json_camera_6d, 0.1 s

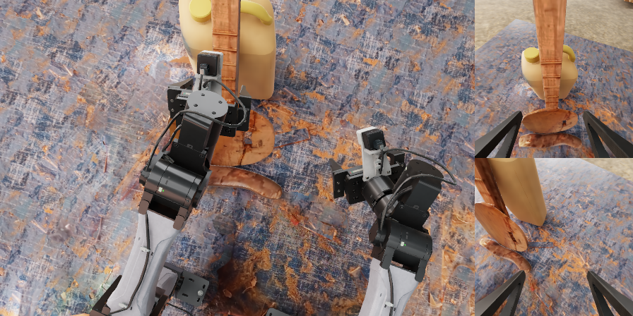R 237 0 863, -19 -58 80, 96 -26 5, 92. L -38 -125 771, 16 -69 71, 99 15 -8, 92. Camera 1137, 0 -13 -99
{"right": {"position": [0.237, 0.000, 0.863], "rotation": [-0.179, -0.776, -0.605, 0.965, -0.258, 0.047], "gripper": 0.092}, "left": {"position": [-0.038, -0.125, 0.771], "rotation": [0.052, -0.711, -0.702, 0.986, 0.150, -0.079], "gripper": 0.092}}

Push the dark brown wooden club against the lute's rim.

{"right": {"position": [0.237, 0.000, 0.863], "rotation": [-0.179, -0.776, -0.604, 0.965, -0.259, 0.047], "gripper": 0.092}, "left": {"position": [-0.041, -0.120, 0.776], "rotation": [0.042, -0.736, -0.676, 0.990, 0.123, -0.072], "gripper": 0.092}}
